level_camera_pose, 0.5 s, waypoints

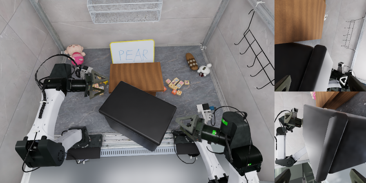R 175 593 185, -82 38 43, 39 92 -5, 93. L -169 600 384, 88 39 26, 36 -92 14, 93. Camera 874, -1 87 50, 100 1 0
R544648296418538543539592495093 L458650346588539526536408514093

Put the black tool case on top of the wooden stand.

R543653295415540535538592487093 L458654342588540525538409514093
